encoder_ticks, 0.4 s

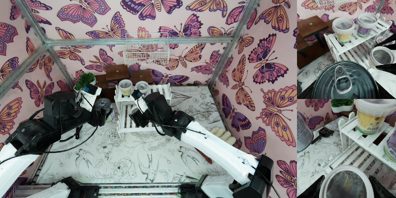R joints 45 80 74 -27 -2 -1, 297 5 288, 56 63 -54, 74 -67 -1, 70. L joints -32 62 77 -46 -2 0, 277 139 354, 74 -44 -51, -51 -86 0, 74. Camera -53 -51 802, 64 0 -77, -1 -100 -1
2562,2963,2892,1743,2021,2035,70,1681,2749,2925,1519,2028,2048,74

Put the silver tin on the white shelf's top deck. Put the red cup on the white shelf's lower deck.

2615,3032,2847,1889,2121,2089,65,1690,2737,2944,1502,2038,2055,69
